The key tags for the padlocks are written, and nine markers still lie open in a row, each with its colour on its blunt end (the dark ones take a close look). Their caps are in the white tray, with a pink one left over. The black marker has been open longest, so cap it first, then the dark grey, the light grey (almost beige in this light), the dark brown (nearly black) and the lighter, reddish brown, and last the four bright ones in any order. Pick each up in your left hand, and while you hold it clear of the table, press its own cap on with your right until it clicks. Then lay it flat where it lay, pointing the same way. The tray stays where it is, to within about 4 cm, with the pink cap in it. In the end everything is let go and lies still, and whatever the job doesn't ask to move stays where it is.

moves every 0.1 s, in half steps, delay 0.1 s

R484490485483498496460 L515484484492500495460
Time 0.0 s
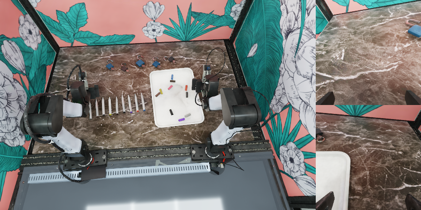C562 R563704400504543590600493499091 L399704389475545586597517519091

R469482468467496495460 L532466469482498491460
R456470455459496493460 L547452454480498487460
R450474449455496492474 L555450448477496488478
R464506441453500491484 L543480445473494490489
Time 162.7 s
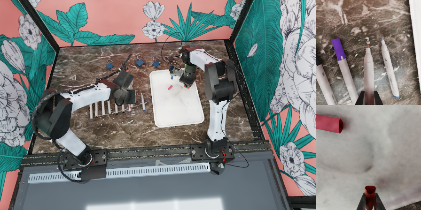C562 R541713393501600497537503593011 L465707367528592529596474490011

R482452505518374509490 L520452480495550456490
R465434503530406517490 L521452475495550456490
R440426501537434524490 L524452477495548456490
R417426499539448528490 L529450481496548455490
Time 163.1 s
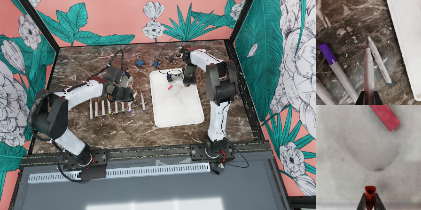C562 R539709393496600504487496599011 L465704366548586517586457474011

R421444501530462524490 L530456484498538463490
R416458498528468523490 L532460495500536464490
R414462497531472522490 L533462500501534462490
R417460496529474521490 L531464503501532465490
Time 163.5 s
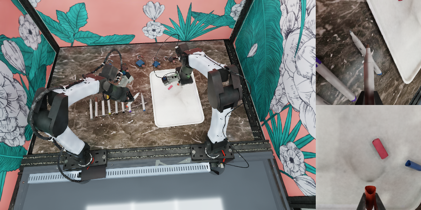C562 R528706392486598514470483594011 L467702365562578506574444463011

R407452500534474525490 L528464504502530463490
R402450503537476524490 L529462502502532461490
R410456499535478523490 L528462504501530462490
R403454499537476524490 L522464502502522471490
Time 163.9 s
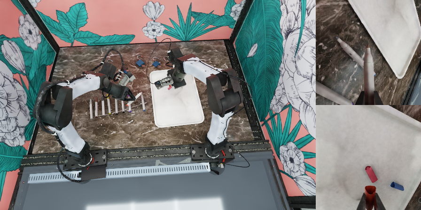C562 R515704390477595523460470586011 L469702366572569497561435456011

R402452501541476524490 L520464499502516478490
R411452502540478523490 L517464496504510483490
R415450502540480523490 L516466498501506487490
R424450508541482522490 L513468501501504487490
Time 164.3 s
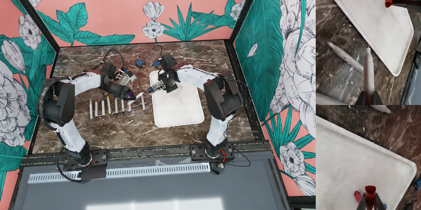C562 R502703387468590530452457576011 L470702366575566494556432453011

R431450508539484521490 L513468501500504488490
R440450509537488519490 L511472502502504489490
R449450510536490518490 L506480502502502494490
R457448511534492517490 L504490498
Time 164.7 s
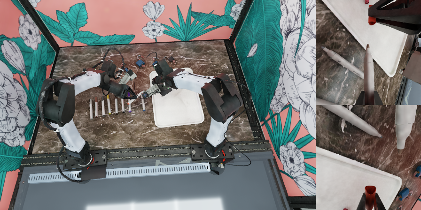C562 R495704385461584537449447567011 L471699366578563493552430452011

R461448508532492516490 L501494498
R464448508530492517490 L500494500
R467448507530492517490 L500496500
R467448507530494517490 L499496502
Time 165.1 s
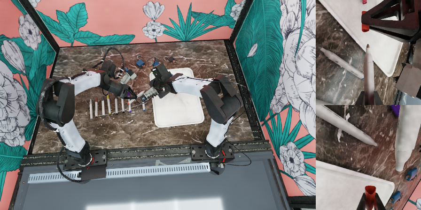C562 R491704384458581541447441561011 L471699366578562492552429452011

R465448506528494516490 L499496502
R468446508525494516490 L499496502
R475444513522496514490
R482446512519498515490
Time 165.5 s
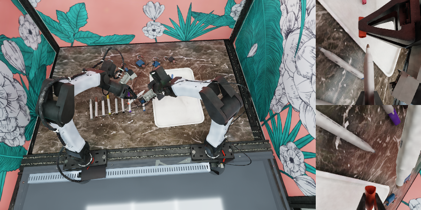C562 R489704383455578544446437556011 L471698366578562493552429452011

R483448511517500514490
R485450509516500513490
R485450509516500513490
R486456507512500510490
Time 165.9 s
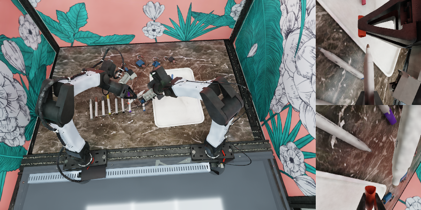C562 R488701384453575547448434553011 L471698366578562493552429452011

R491472506507500507490
R496492502
hold
hold
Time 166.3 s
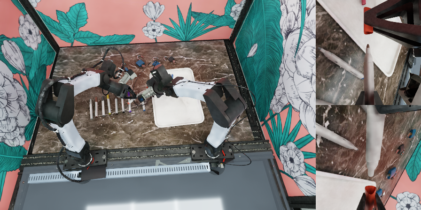C562 R487697385451571550450430551011 L471698366578562493552429452011

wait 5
R493502496
R488504490
R482504484
R482504484
R485504486
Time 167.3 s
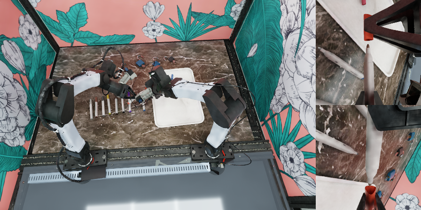C562 R484697382450571549449430550011 L471698366578562493552429452011

R488504490
R489504491
R488504490
R482504484499500502490 L502498504503500499490
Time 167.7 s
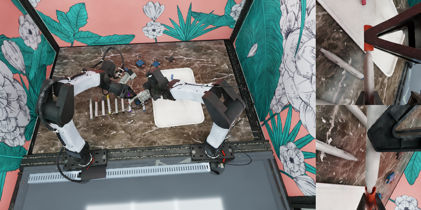C562 R483697381451571550450430550011 L471698366578562493552429452011

R474504474496496502490 L505496508506502499490
R465504466494490506490 L508492513509502497490
R457502456493486507490 L511490519512502496490
R460502459490486508490 L513488525516502494490
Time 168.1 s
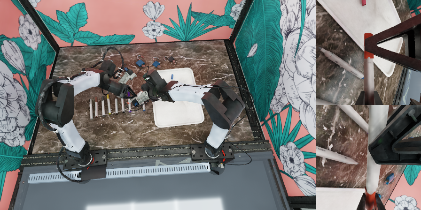C562 R480697378451571550449430550011 L471698366578562493552429452011

R459502457489484510490 L514484530519502493490
R461502461489482510490 L513484532519502493490
R461502461490482508490 L514484530519502493490
R461502461490482508490 L514484530519502493490
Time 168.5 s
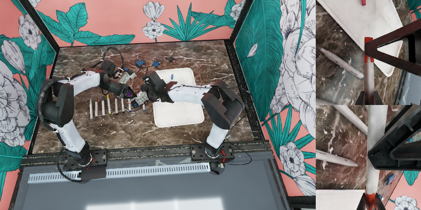C562 R480697378451571550450430551011 L471697366578562493552429452011

R461502461490482508490 L514484530519502493490
R469502470491486506490 L511488524515502495490
R475504476494488506490 L509492520512502496490
R479504481495490504490 L506494516509502497490
R484504485495492504490 L506496513508500498490
R486504489496494502490 L506498509506502499490
R490504493497496501490 L504500505
R495504497 L502502504503500499490
R499504502498498499490 L502502501500500500490
R497504501
R497504501
R497504501
R497504501
R497504501
R497504501
R497504501
R497504501
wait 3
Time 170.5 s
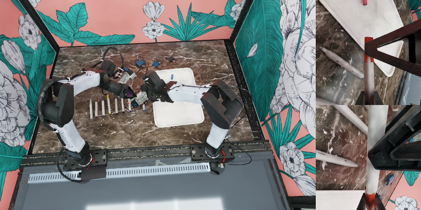C562 R480698378451571550450430551011 L471698366578563493553430452011

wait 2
R499502497500500500516
R499502497500500500516
R499502497500500500513
hold
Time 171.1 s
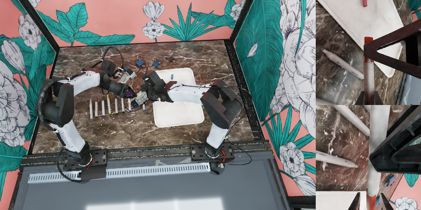C562 R480698378451572549449430551025 L471698367578562494552430451011

L499502494
L499502494
R504496498 L500502496
R508492495 L500502496
R525476490 L500502496
R542462487 L499502494
R547460497489514502500 L499502494
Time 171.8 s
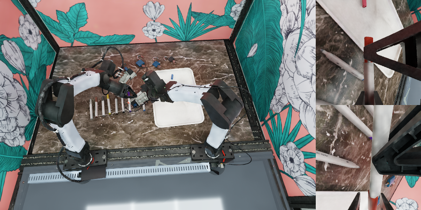C562 R481696377451572549449431551025 L471697366578562494552430451011

R544468509477524506500 L498504496
R542486523465534506500 L492504490
R540490526460538507500 L485504483
R540500526457540508500 L483504479499490513490
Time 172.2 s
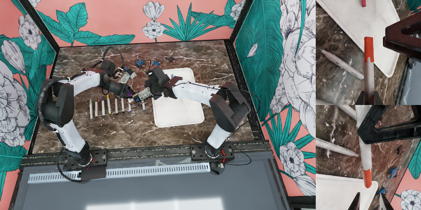C562 R486691380454575547459435563025 L471698366578562493551430451011

R544512524453542506500 L480504480500480526490
R549518524453544503500 L478500486505470537490
R549514527455546504500 L479498496512464541490
R551514528455546504500 L483512508512460544490
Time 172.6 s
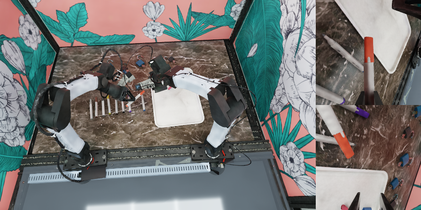C562 R491691386460582542473446580025 L469698362573569497561434456011

R552516527457546503500 L484524521511456545490
R552518527457548501500 L487528532513452546490
R551520524457548501500 L486528536516448546490
R552522527460550500500 L487522539519446544490
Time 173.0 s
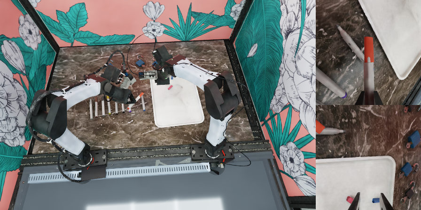C562 R499693394469588535497463593025 L469702361554583509581451467011

R556524524460550500500 L486516543523446541490
R554526523461550498500 L486514543525446538490
R554528523462550497500 L483514544527444539490
R551528521463552495500 L483516544528444537490
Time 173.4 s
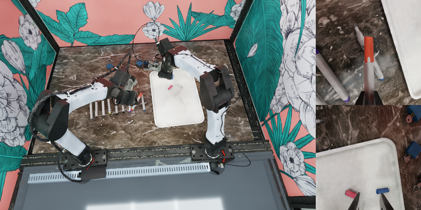C562 R506695401476593528517475595025 L470705362537590521592467479011

R552530519461552494500 L482520543528442537490
R552532515462554492500 L482514546531442537490
R553534513463554490500 L484504547537444536490
R552536508464556489500 L484494547540444533490
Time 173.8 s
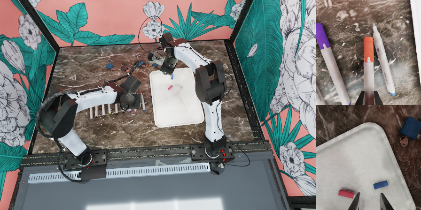C562 R511699408483596520540488591025 L470711362515594531599485495011

R552534508467556485500 L478492541540444533490
R551534502468556484500 L473498542537450524490
R550534499469558482500 L467506540534458517490
R548534495470558480500 L467506536528468511490
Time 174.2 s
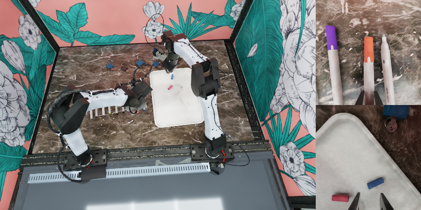C562 R516704413490599512562497579025 L470714365497591542599498513011

R548534493471558479500 L478508531525478509490
R541524484474586485500 L480508523522484507490
R535514475478614490500 L481508519517488506490
R529506474483638494500 L483502515517490506490
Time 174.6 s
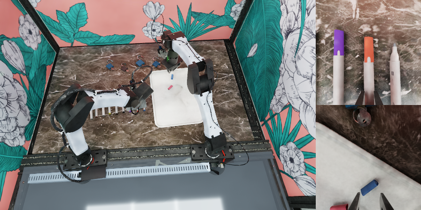C562 R519709415498600505587500549025 L469716367492588547598498520011

R525500480486650496500 L482500512515490507490
R521502485489612495500 L482500512512490508514
R519504486491572496500 L482500510512490508514
R520506484492538495500 L482498510511490509511
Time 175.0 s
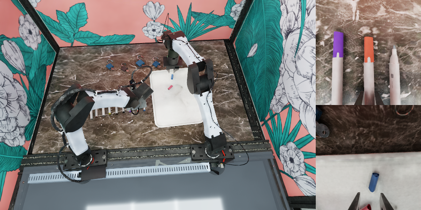C562 R519708413499600503600501495025 L469717368492588547598498521023

R520508484492522495500 L482496510512492508500
R520508484490512493500 L485494509512492508500
R521508483490508493500 L487496508510494507500
R519508486492504495500 L493492507507496504500
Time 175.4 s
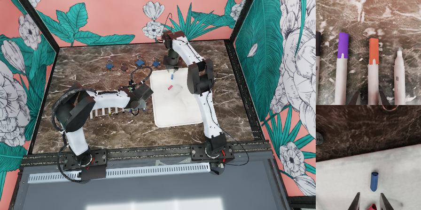C562 R520708413499600502599501487025 L468717368489586550597499524023

R514508490493502496500 L494490506
R507506493 L498478503
R504506493 L499464502
R501504498 L499448502
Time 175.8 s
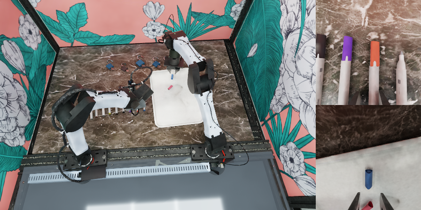C562 R522709411501600499599499486025 L466717368487585551597501525023

L502432504
L524432496502504497506
L538444489499506497506
R498496503 L544460481498508499500
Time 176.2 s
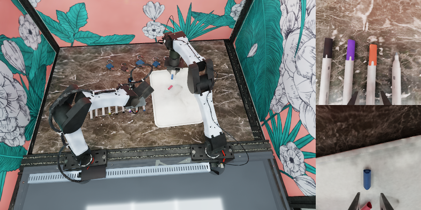C562 R522709411502600498599498486025 L469710368488585551597500523029

R498496503 L530472484497506501500
R498496503 L519486486
R498496503 L517494489496502502500
R498496503 L520496491
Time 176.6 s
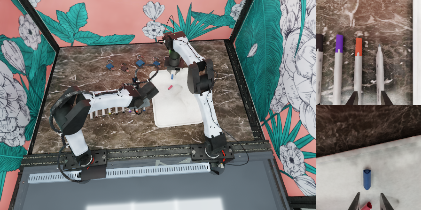C562 R522709411502600498599498486025 L474708366489585551598500521029

R498496503 L522496493497504501500
L519496493
L519494493497504501500
L520496494
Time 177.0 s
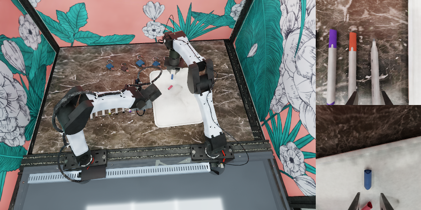C562 R522709411501600499599499486025 L476709364490586550598501519029

L519494496
L512494496
L506492499
L504490500
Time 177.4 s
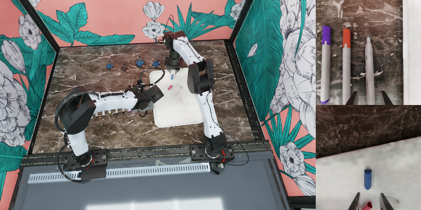C562 R522709411501600499599499486025 L478710363490586550598501518029

L503490502
L503490502
L502492501
hold
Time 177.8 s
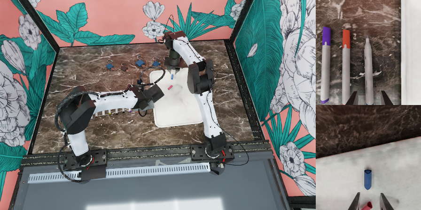C562 R522709411501600499599499486025 L479709364490586550598500518029

hold
hold
hold
hold
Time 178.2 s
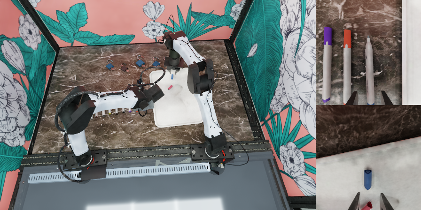C562 R522709412501600499599499486025 L478709363490586550598501518029

R496510502502498501500 L501510513499500497500
R492520505504496500500 L498522525500498496500
R493528503 L497530531
R497528501502496501500 L497534534
R498516503 L501528524
R498512503 L503528514
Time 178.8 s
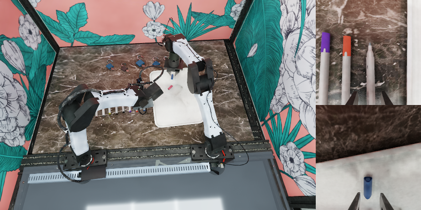C562 R521713412501600499599499487025 L477712368489586550598501520029

R497512501 L503526507
R499512497 L501528503
R499512497 L496532500496502500500
R499512497 L493534496
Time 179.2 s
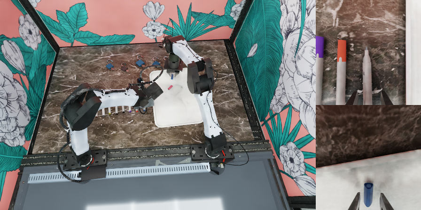C562 R521716412501600499599499488025 L478714369490585551598500520029

R498506499 L493528496
R498502499500500500500 L494522494
R500502496 L496516495
R500502496 L495516497
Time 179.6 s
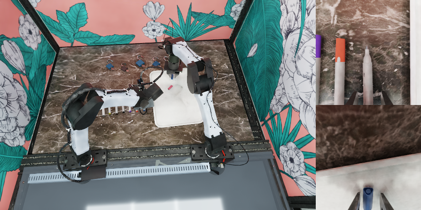C562 R522717412501600499599499488025 L478715369489586551598500520029

L494516494
L494516494
R499502497 L495514497
R500502496 L500506500
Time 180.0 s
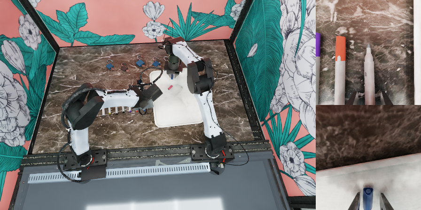C562 R522717412501600499599499488025 L477717368490586550598501519029

R500502496 L502504501
R500502496
R500502496
R500502496
